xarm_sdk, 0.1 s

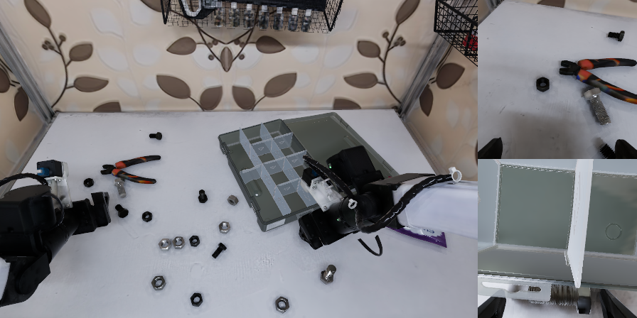R 312 -200 19, 33 18 -93, 42 -91 -3, 82. L 363 313 62, 85 11 -52, 15 -99 5, 94. Camera 10 -13 571, 68 -2 -74, -3 -100 0
right.set_servo_cartesian([311.9, -200.2, 18.9, -178.4, -21.7, 24.4])
right.set_gripper_position(743)
left.set_servo_cartesian([362.8, 313.4, 61.8, 174.9, -58.8, 13.2])
left.set_gripper_position(850)

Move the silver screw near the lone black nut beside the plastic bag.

right.set_servo_cartesian([317.9, -201.7, 15.8, -180.1, -23.0, 25.5])
right.set_gripper_position(732)
left.set_servo_cartesian([362.9, 313.5, 62.0, 174.9, -58.8, 13.2])
